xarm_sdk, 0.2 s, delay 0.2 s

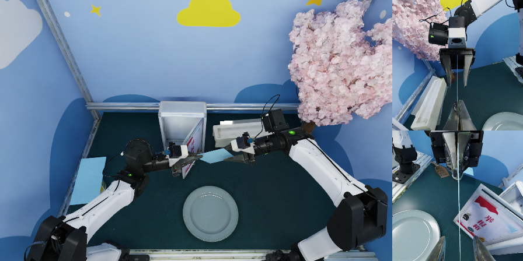R 291 -61 275, -1 92 -40, 93 15 33, 34. L 263 37 308, 17 -99 1, -92 -16 -35, 1. Camera -125 56 895, 64 -2 -76, -1 -100 1
right.set_servo_cartesian([291.1, -60.9, 275.1, 139.9, -58.8, 135.0])
right.set_gripper_position(313)
left.set_servo_cartesian([262.6, 36.8, 307.9, -89.2, -69.3, -171.1])
left.set_gripper_position(11)

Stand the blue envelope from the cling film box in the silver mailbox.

right.set_servo_cartesian([289.8, -85.1, 284.0, 139.5, -58.5, 135.7])
right.set_gripper_position(322)
left.set_servo_cartesian([262.6, 36.8, 307.9, -89.1, -69.4, -171.2])
left.set_gripper_position(0)
